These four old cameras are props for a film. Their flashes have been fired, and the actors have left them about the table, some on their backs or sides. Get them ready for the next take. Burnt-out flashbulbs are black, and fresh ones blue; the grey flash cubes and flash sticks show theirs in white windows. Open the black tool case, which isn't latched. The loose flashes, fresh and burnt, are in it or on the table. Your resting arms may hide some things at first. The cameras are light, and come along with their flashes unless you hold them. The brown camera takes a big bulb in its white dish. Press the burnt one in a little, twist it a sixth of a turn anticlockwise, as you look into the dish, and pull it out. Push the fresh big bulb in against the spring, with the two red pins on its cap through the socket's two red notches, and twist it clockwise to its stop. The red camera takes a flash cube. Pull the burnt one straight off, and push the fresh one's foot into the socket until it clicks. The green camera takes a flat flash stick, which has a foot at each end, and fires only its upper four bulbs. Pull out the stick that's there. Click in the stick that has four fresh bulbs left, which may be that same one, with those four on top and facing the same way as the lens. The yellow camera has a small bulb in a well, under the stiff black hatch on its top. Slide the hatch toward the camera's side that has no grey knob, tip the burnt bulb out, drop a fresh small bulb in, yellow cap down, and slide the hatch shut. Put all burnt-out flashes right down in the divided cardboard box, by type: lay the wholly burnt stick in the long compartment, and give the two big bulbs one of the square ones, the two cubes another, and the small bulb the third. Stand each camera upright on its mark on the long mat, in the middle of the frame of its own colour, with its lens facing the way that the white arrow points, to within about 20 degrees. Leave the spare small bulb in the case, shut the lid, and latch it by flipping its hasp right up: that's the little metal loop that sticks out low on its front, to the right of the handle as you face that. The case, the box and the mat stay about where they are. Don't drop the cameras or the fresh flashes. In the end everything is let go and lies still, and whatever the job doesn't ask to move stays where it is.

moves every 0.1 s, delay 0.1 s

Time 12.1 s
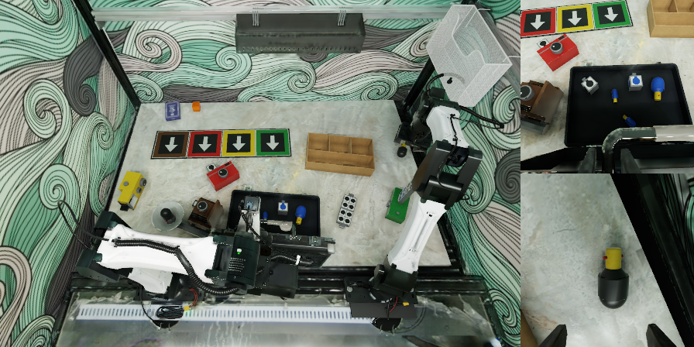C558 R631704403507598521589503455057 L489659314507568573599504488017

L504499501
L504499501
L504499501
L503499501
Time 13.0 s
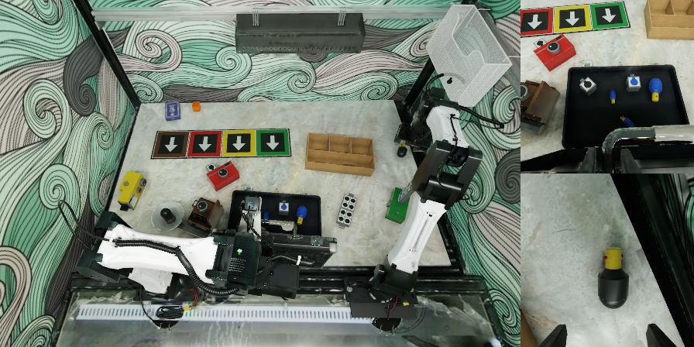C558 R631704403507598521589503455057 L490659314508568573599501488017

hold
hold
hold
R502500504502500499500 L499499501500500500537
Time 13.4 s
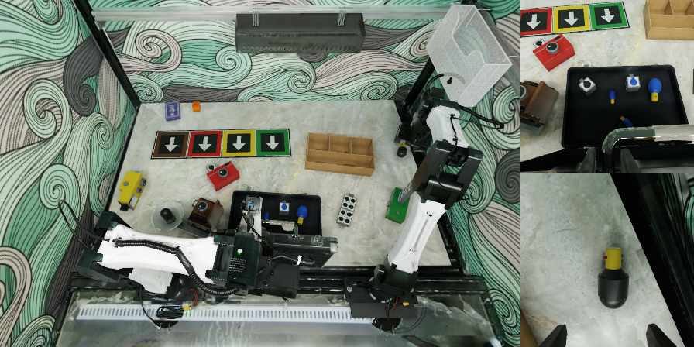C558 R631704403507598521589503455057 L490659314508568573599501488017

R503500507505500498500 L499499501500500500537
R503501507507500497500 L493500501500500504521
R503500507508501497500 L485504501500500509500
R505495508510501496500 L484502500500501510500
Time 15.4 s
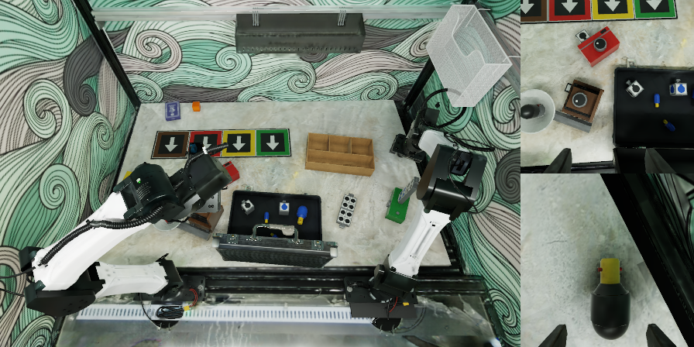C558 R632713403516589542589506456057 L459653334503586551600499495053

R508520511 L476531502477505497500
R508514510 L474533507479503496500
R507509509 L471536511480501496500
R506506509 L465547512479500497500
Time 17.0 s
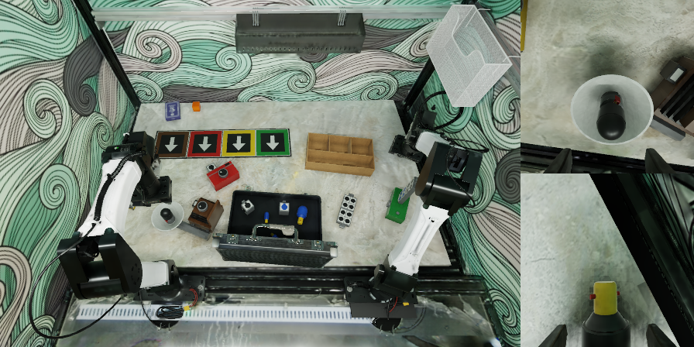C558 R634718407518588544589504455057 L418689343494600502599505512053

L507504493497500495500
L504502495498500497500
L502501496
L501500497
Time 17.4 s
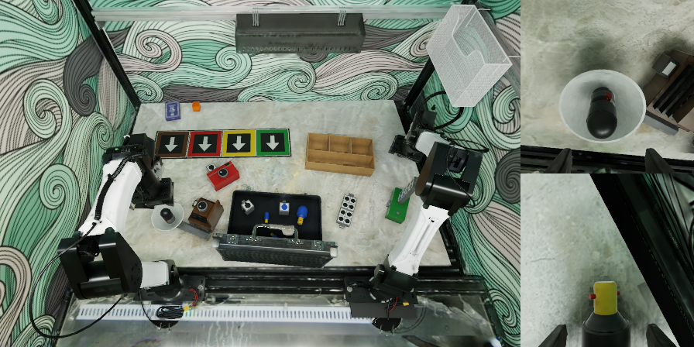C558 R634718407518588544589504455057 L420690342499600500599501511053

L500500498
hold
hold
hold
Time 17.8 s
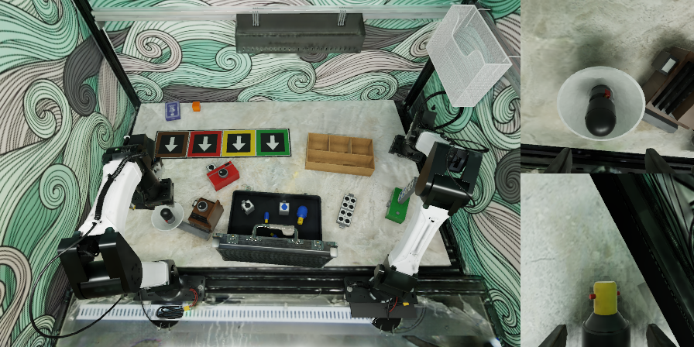C558 R634718407518588544589504455057 L421690341500600499599500511053

hold
R499500499499500501460
R499500499499500501460
R499500500499500501479
R499500501500500500485
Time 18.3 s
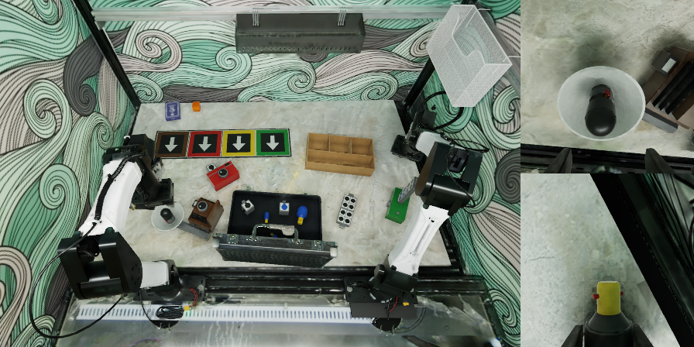C558 R634718406518589543589504455032 L421690341500600499599500511053

R500500501500500500485
R500500501500500500485
hold
hold
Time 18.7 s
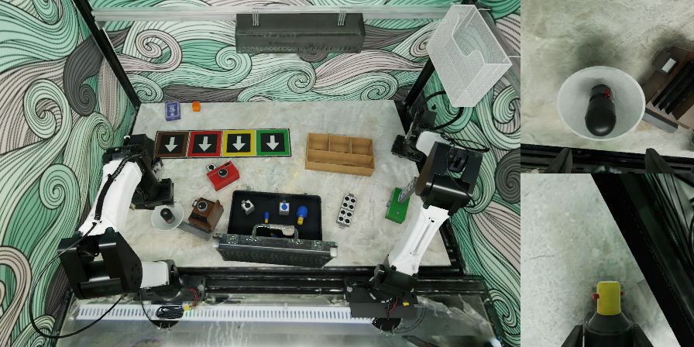C558 R634718406518589542589504455032 L421690341500600499599500511053

R499501501
R499502499
R499499498499500501490
R498497497
R497491496498500501490
R497486495498499502490
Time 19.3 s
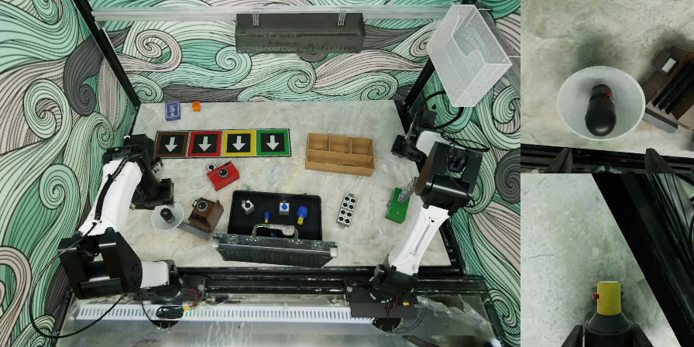C558 R634718406518589542589504455032 L421690341500600499599500511053

R492479493496499504490
R488473490495499506490
R475466492494497511490
R462461494492495516490
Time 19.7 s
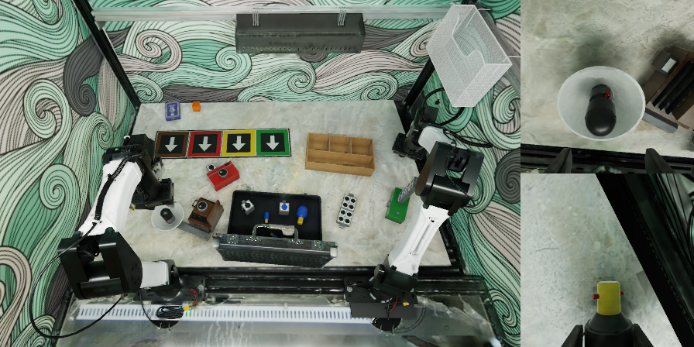C558 R633715405514592537589504455032 L421690341500600499599500511053

R447458496491494522490
R433462496488493527490
R420477492484492531490
R415491487480492534490
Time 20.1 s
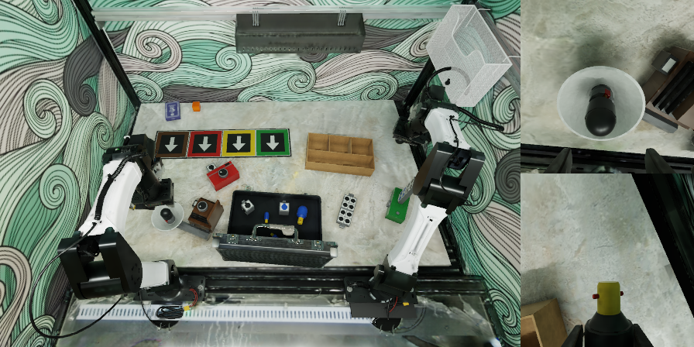C558 R622699410497593536590518460032 L421690341500600499599500511053

R417502481478494533490
R421502480479495531490
R434505478482497526490
R444506479484497521490
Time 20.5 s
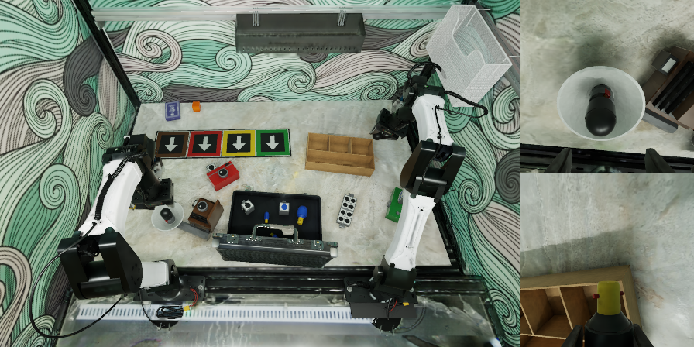C558 R601699411470593522586537463032 L421690341500600499599500511053

R463505482488499515490
R477502487492500510490
R486500491495500506490
R489499492496500505490
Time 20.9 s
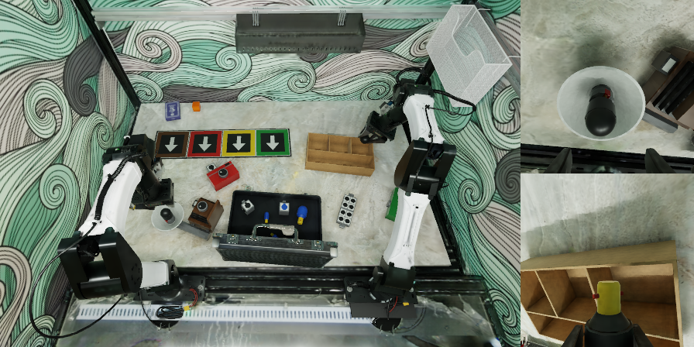C558 R592701408459590514581543461032 L421690341500600499599500511053

R490499493496500504490
R490499493497500504490
R492499494497500503490
R494500496
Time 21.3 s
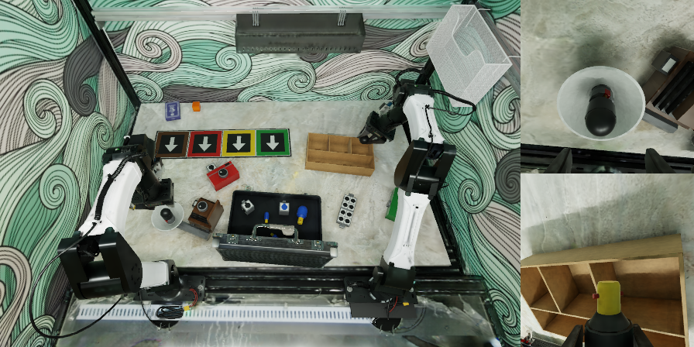C558 R590700407456589512580545460032 L421690341500600499599500511053

R496500496
R498500498
hold
hold
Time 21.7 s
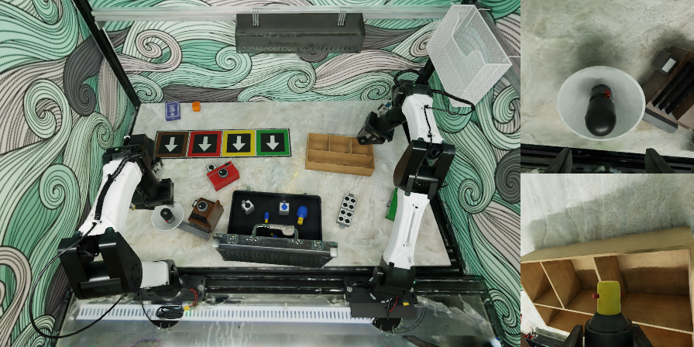C558 R589700406455589511579545459032 L421690341500600499599500511053

hold
R501505502502499499490
R501510504504499499490
R501518504504499499490
R502517506506499499490
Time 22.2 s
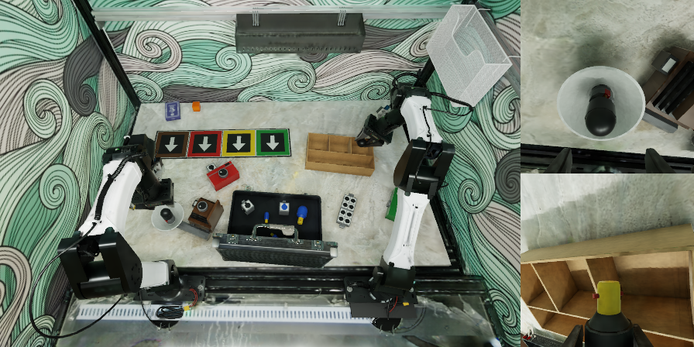C558 R589704405454589509579545458032 L421690341500600499599500511053

R502513508507499499490
R501512508507499499490
R500507507507499499490
R498505506506499499490
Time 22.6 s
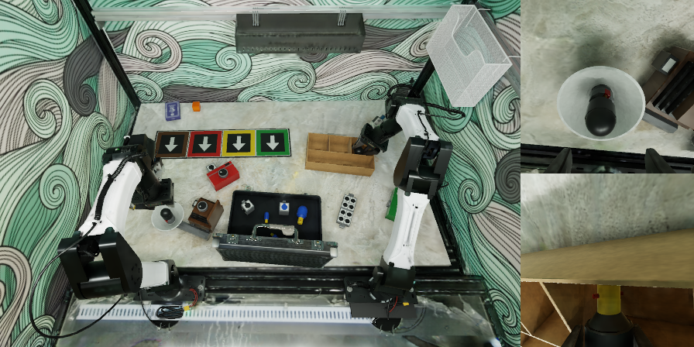C558 R589713404454589507579544457032 L421690341500600499599500511053

R499498505505499499490
R499493504505499499490
R500491504504499498490
R500491504504499498490
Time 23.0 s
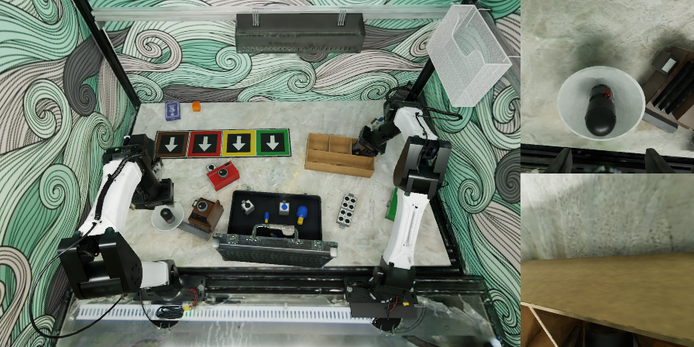C558 R588716404454588508579545458032 L421690341500600499599500511053

R500491504504499498490
R500491504504499498490
R501491504504499499490
R501491503504499499490
R501492503503499499490
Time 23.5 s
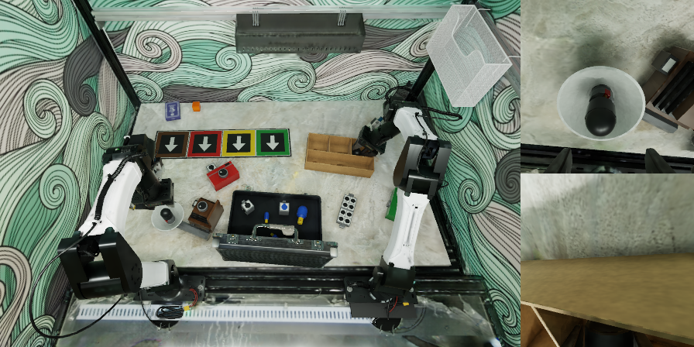C558 R588716405454589509579545458032 L421690341500600499599500511053

R501494502
R501497501
hold
hold
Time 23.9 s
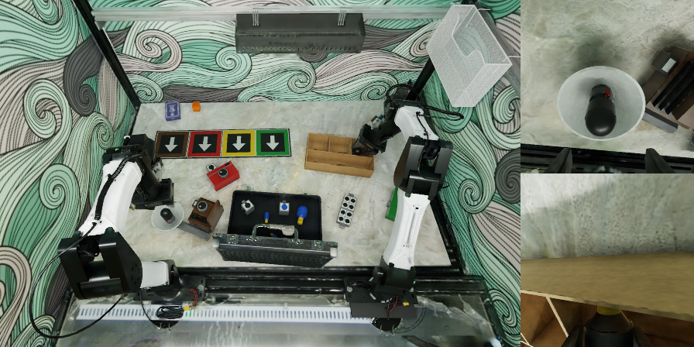C558 R588714405455589510580545460032 L421690341500600499599500511053

R501500501500500500514
R501500501500501500510
R501499501500501500507
R500499501
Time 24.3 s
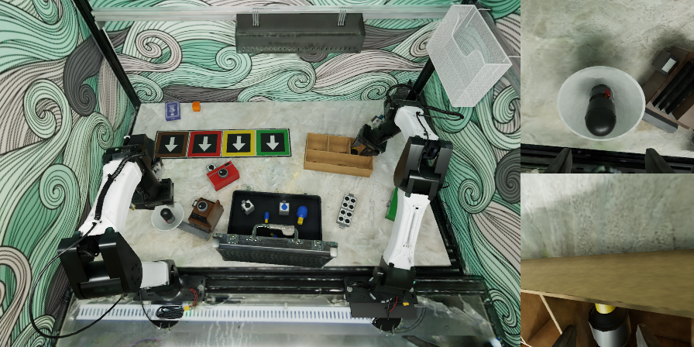C558 R588714405455589510580545460042 L421690341500600499599500511053

hold
hold
R500499500
R500500499
R500498497499500501500
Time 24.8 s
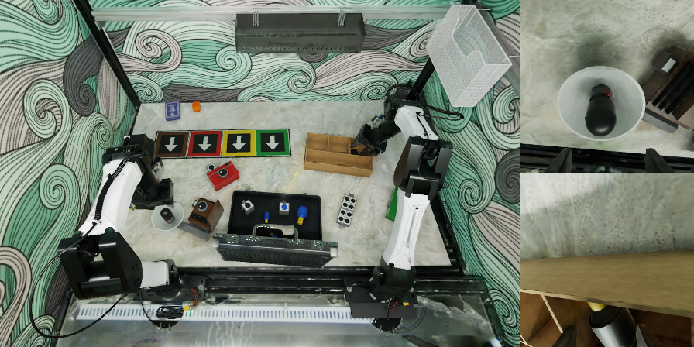C558 R588714405455589510580545460042 L421690341500600499599500511053

R501495496
R503491493497500501500
R505486490497500501500
R507479488496500501500
R508475485495500501500
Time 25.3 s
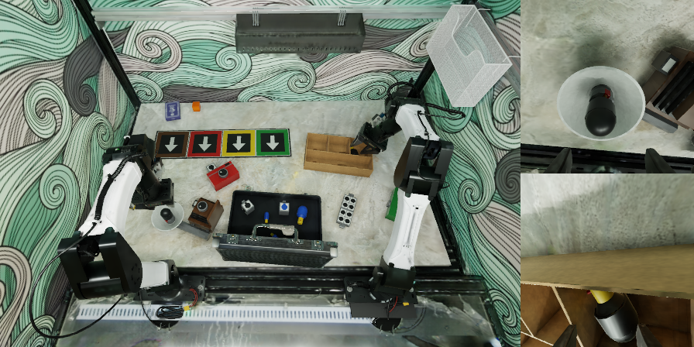C558 R588712405455589510580545460042 L421690341500600499599500511053

R512467491498500498500
R514463495500501496500
R507473486499501492500
R500485473496501489500
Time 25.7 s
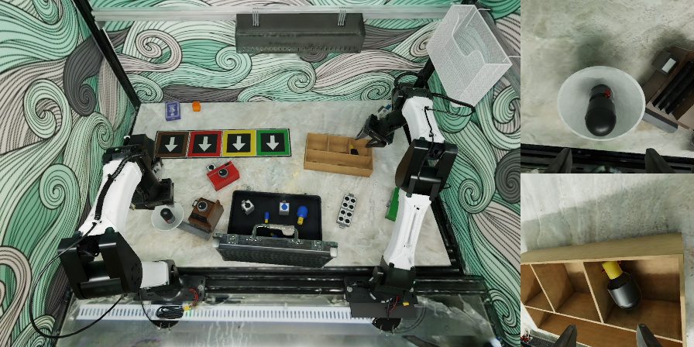C558 R590702405456589511580545460042 L421690341500600499599500511053

R490501452491502485500
R483511443490502482500
R479519436491502480500
R482520435494502478500
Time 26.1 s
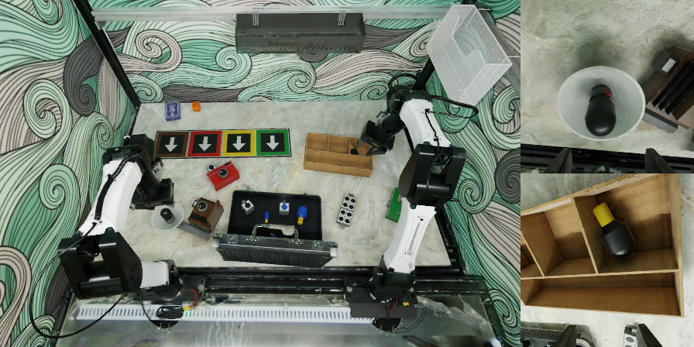C558 R585697390467594505585532458042 L421690341500600499599500511053

R488521435496503478500
R492521436498503478500
R496520445499502481500
R499519453498502484500
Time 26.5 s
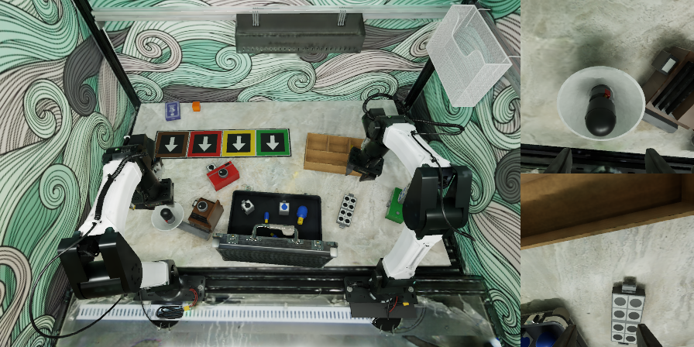C558 R577700369482598500590516459042 L421690341500600499599500511053

R505515474499503489500
R508513488499503492500
R509511497499503494500
R508510497498502495500
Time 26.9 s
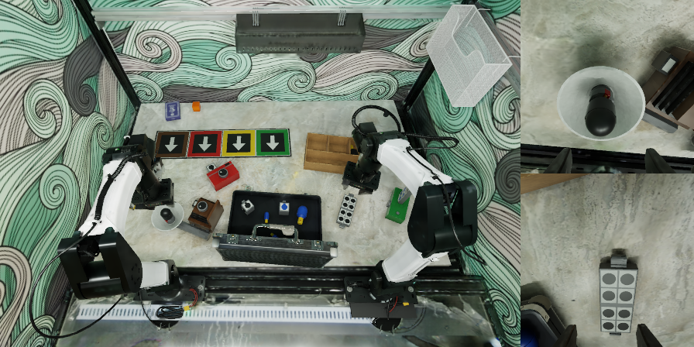C558 R574701358492600500591507459042 L421690341500600499599500511053

R507510495497501495500
R507510494497501495500
R506509495497501496500
R504507496498500498500
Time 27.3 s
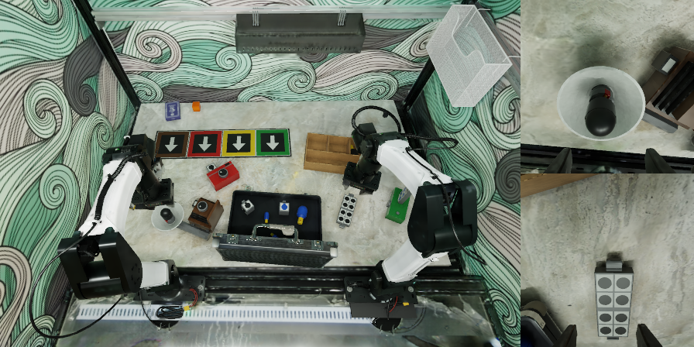C558 R575702357495600500591505458042 L421690341500600499599500511053

R502504499
R501504499
R500502500
R500502500
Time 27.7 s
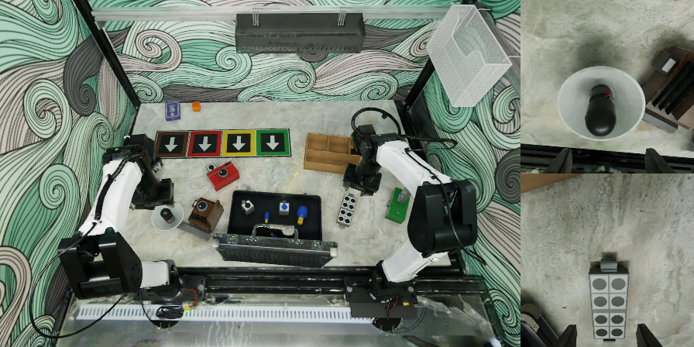C558 R576703357496600499590503458042 L421690341500600499599500511053

R500502499
hold
hold
hold
R500505502501500500527
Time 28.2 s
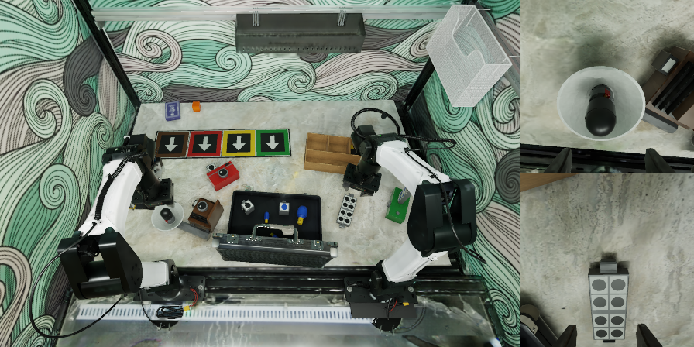C558 R576704357496600499590503457042 L421690341500600499599500511053

R500510505502500500527
R500516504502500500515
R500520503
R500522502
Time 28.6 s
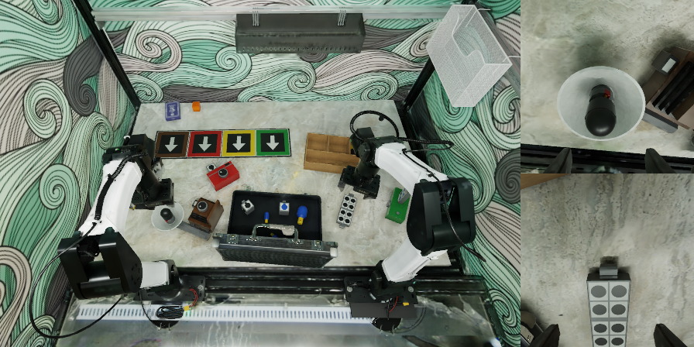C558 R576707357496600499590503457068 L421690341500600499599500511053

R500522503
R500520504502500500500
R499518504
R499515504501499500500
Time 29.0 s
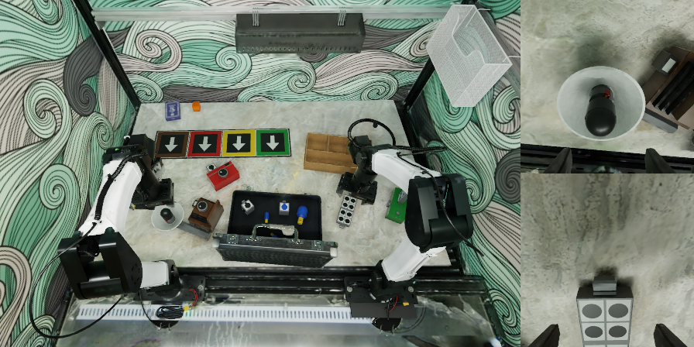C558 R576715355496600498590502457068 L421690341500600499599500511053

R499512503
R499509503
R500507501
R500504501
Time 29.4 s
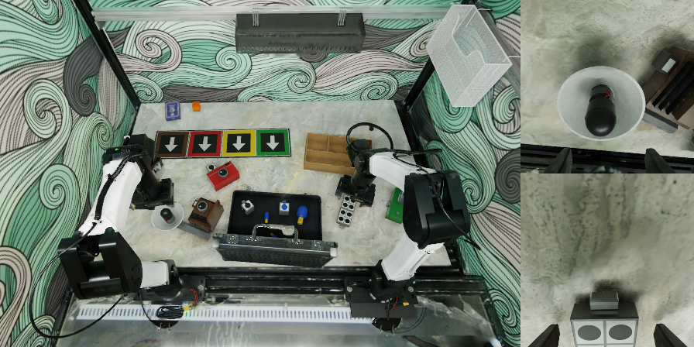C558 R576719356496600498590502457068 L421690341500600499599500511053

R500502501
hold
hold
hold
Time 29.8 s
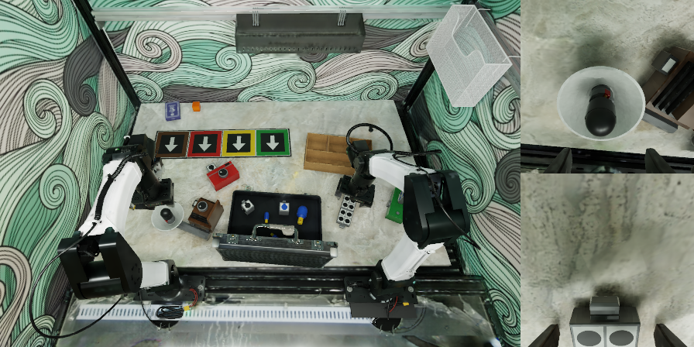C558 R576719356496600499591503458068 L421690341500600499599500511053

hold
hold
R500500500499500500460
R500500500499500500460
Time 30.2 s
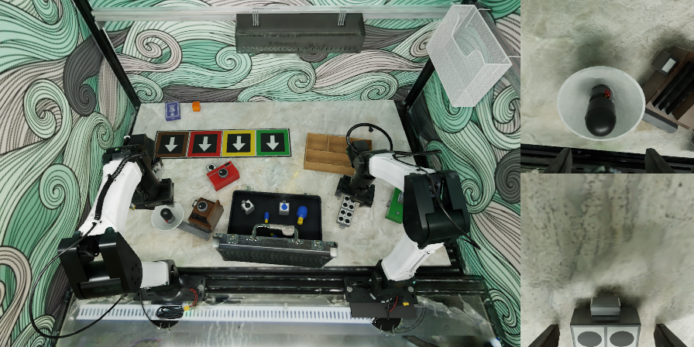C558 R576719356496600499591503458068 L421690341500600499599500511053

R500500500499500500479
R500500500499500500485
R500500500499501500485
R500500500499501500485
hold
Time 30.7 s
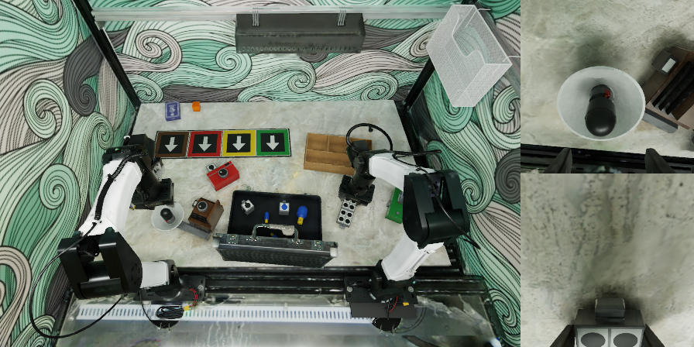C558 R576719356496600499591503458044 L421690341500600499599500511053

hold
R500499499
R500500498
R500497496498500500490
R500494495
R500488493497500500490
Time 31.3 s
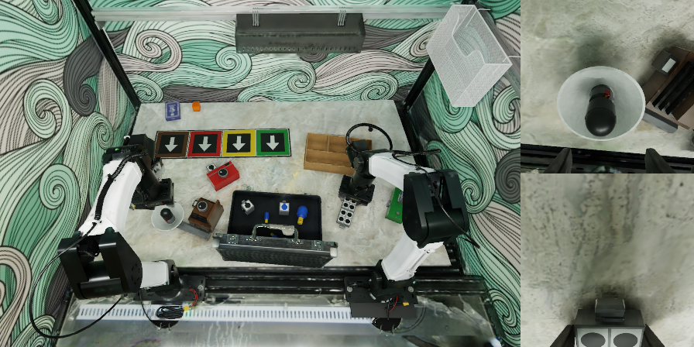C558 R576719356496600498591502458044 L421690341500600499599500511053

R500482493497499500490
R499472496498495501490
R497464498499490503490
R495455511501479507490
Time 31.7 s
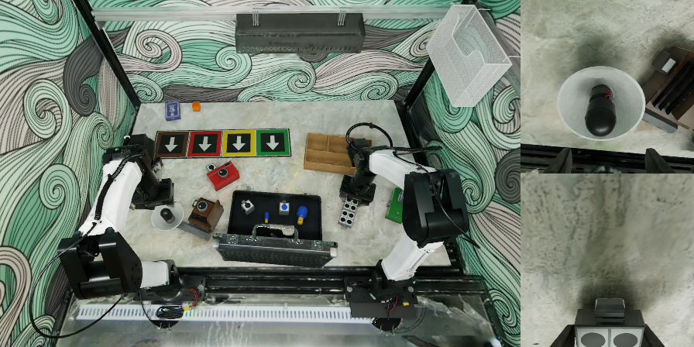C558 R577716354497600493592500460044 L421690341500600499599500511053

R492449522503469511490
R491448532506460514490
R492455533506454515490
R491466527505451515490
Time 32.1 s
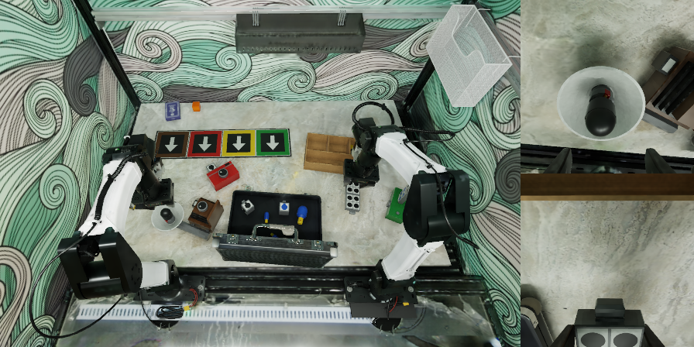C558 R575702366491600498599509487044 L421690341500600499599500511053

R490470523506449515490
R489472521509448516490
R488472521511448517490
R488475523514448517490
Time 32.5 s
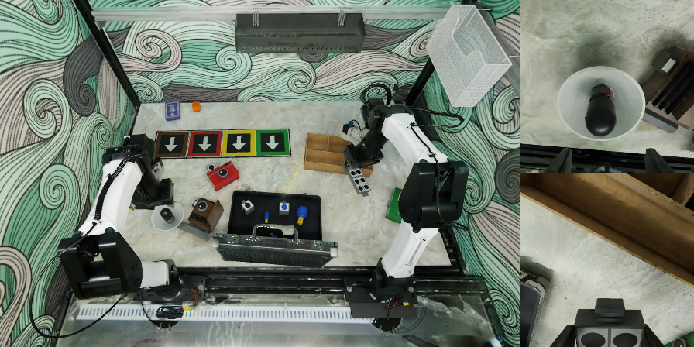C558 R574695377482598498594518527044 L421690341500600499599500511053

R488478524517449517490
R487483526520450517490
R487486527523451518490
R486492527524455518490
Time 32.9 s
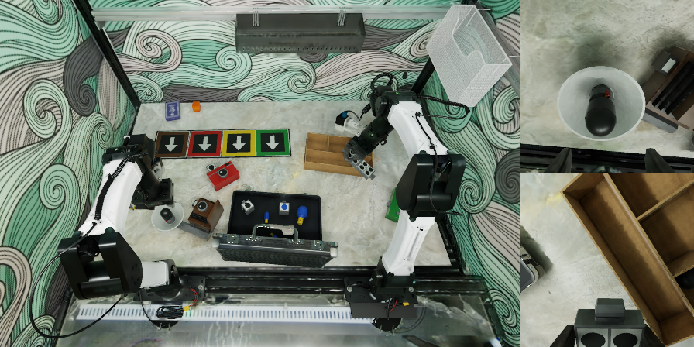C558 R571690389468595500564521574044 L421690341500600499599500511053

R486496525524459517490
R487499520521467515490
R488499519519474514490
R490495514514483511490
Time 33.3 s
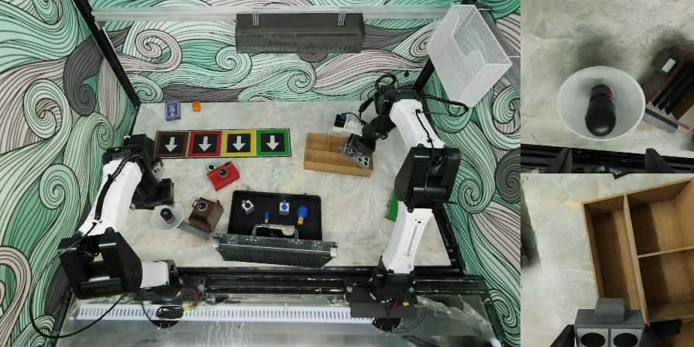C558 R569692396457590501530513594044 L421690341500600499599500511053

R492491511511490509490
R493488508508494507490
R494487507507497506490
R495488506506498506490
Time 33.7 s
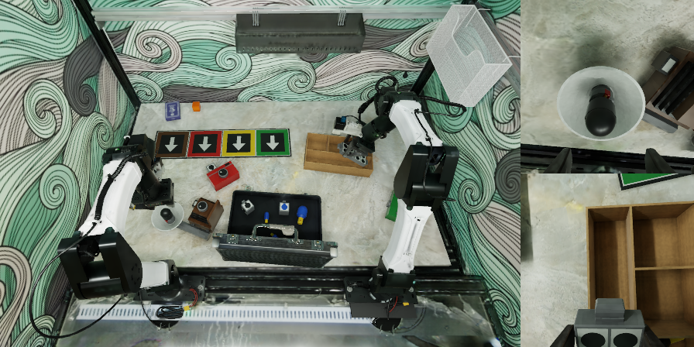C558 R567693397453588502519508598044 L421690341500600499599500511053

R495489505505499505490
R496490504504499504490
R497492503503500503490
R498493502
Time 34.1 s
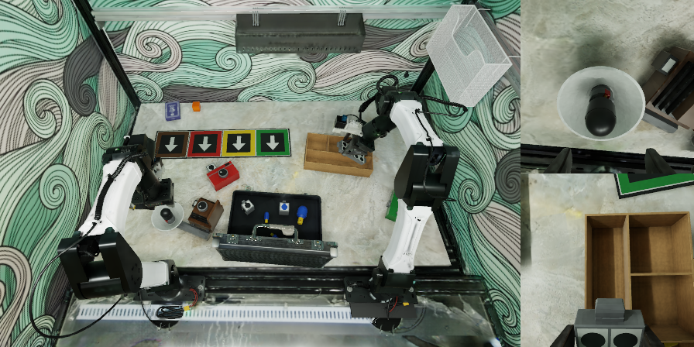C558 R566692398450587503518506598044 L421690341500600499599500511053

R500495501
R500496500
R500496499
R500496499
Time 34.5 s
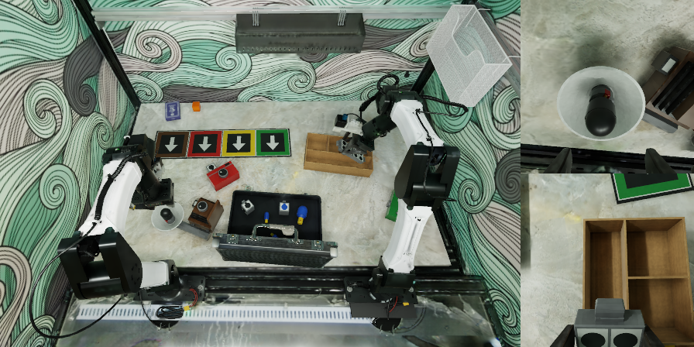C558 R566691399448585505518505598044 L421690341500600499599500511053

R500496499
R500496499
R500497499
R500498499
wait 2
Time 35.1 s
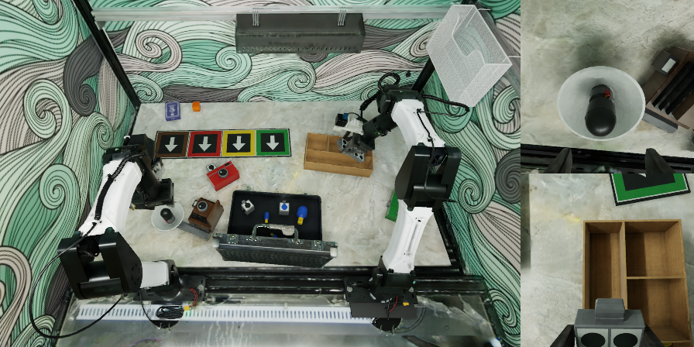C558 R566689399448585506518504598044 L421690341500600499599500511053

R501502499
R501502499
R500502499
R500502499
R500502499
hold
R499510501500499499490
R497518503502499499490
R498526502
R499529503
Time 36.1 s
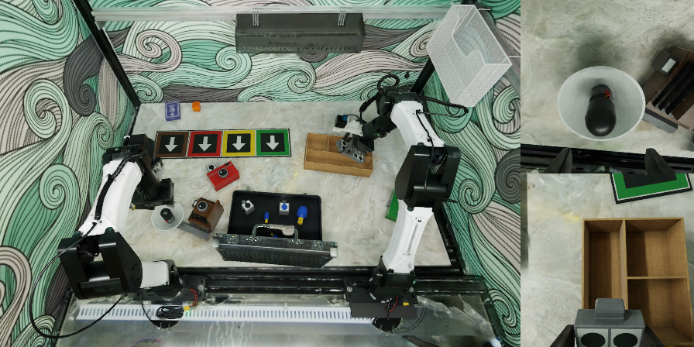C558 R566693399448585505518505598044 L421690341500600499599500511053

R499527504502499499490
R499526504
R499524501501499499490
R499523499499499499490
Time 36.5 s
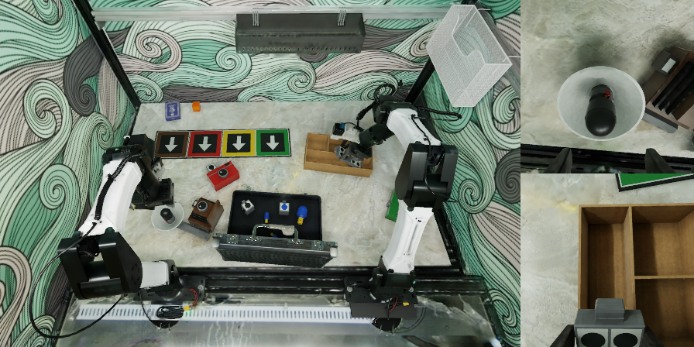C558 R566699398448585506518504598044 L421690341500600499599500511053

R499516501
R499512501
R499511500
R499511499
